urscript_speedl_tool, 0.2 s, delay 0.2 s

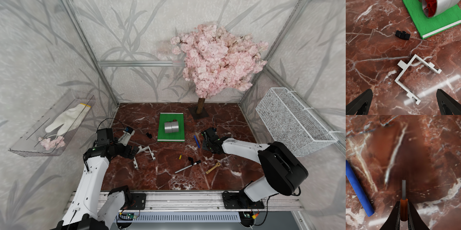R 239 765 363, 8 90 44, 97 4 -26, 9. L -246 644 303, 24 82 52, 91 0 -42, 96. Camera 797, 0 77 64, 100 0 0

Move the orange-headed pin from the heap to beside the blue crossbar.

speedl(in_tool([-0.006, 0.007, 0.005, -0.02, -0.02, -0.01]), a=5) # right
rq_move(255) # right
speedl(in_tool([0.000, 0.000, 0.000, 0.00, 0.00, 0.00]), a=5) # left
rq_move(0) # left
